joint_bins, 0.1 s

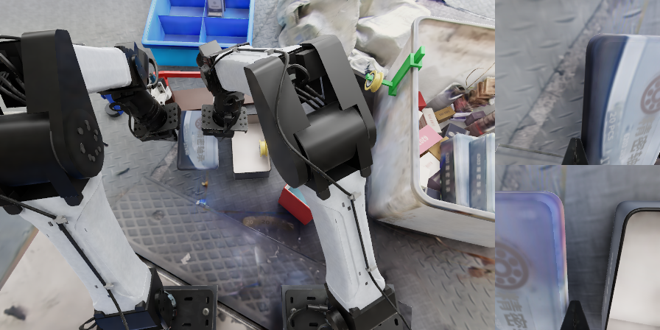R joints 27 135 96 -48 -11 24, 382 70 68, -4 20 -98, 5 -98 -20, 0. L joints 8 122 77 -44 12 2, 377 184 80, 3 -20 -98, 9 -97 21, 0. Camera 56 4 659, 39 0 -92, -1 -100 0

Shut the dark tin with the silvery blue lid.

124 124 122 130 126 123 0 122 126 126 131 126 121 0
